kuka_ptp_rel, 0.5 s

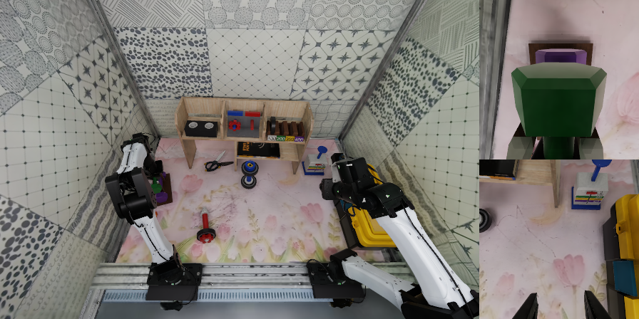R joints 19 54 69 -67 12 15, 238 -255 275, 61 0 -79, 1 -100 1, 42. L joints 21 114 96 -66 -1 4, 384 455 105, 9 6 -99, 28 -96 -3, 19. Camera -122 72 881, 62 -1 -78, 0 -100 1

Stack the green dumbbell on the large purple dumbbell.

R: GRIP(43.1)
L: PTP_REL {A1 0.11, A2 0.74, A3 -1.98, A4 1.98, A5 0.00, A6 0.09}
L: GRIP(0.0)
